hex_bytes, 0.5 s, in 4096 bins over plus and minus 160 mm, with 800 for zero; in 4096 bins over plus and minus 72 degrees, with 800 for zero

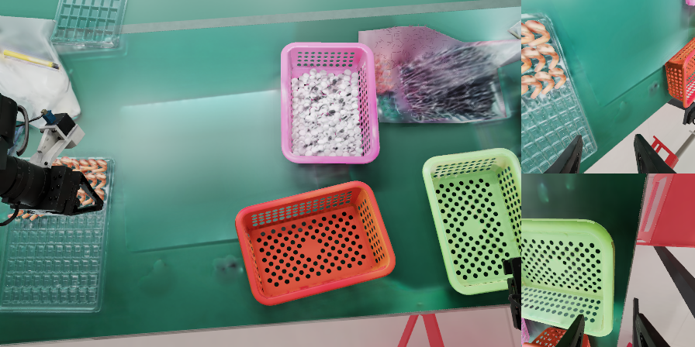R 377 940 162, -2 97 24, 13 24 -96, 49. L -269 920 288, 53 85 -1, 83 -52 -19, 50. Camera 1037, 0 94 34, 100 0 0

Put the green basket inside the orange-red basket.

8007E39807F97F27F587580080080080080080078C
